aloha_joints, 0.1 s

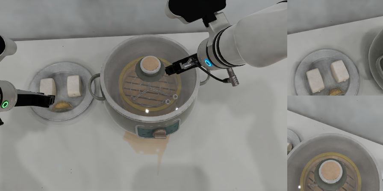R joints 126 75 -44 96 177 -4 -181, 445 -94 245, 44 14 -89, 33 -94 1, 62. L joints -63 -53 171 91 -95 -20 -23, 434 222 176, 39 -27 -88, -38 -92 12, 21. Camera 112 37 796, 44 -5 -90, -12 -99 0
[-1.101, -0.921, 2.978, 1.589, -1.665, -0.342, -0.402, 0.34, 2.201, 1.303, -0.769, 1.668, 3.096, -0.069, -3.156, 1.00]

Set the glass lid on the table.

[-1.289, -1.008, 2.976, 1.536, -1.660, -0.620, -0.552, 0.32, 2.207, 1.313, -0.695, 1.542, 2.906, -0.279, -2.962, 1.00]
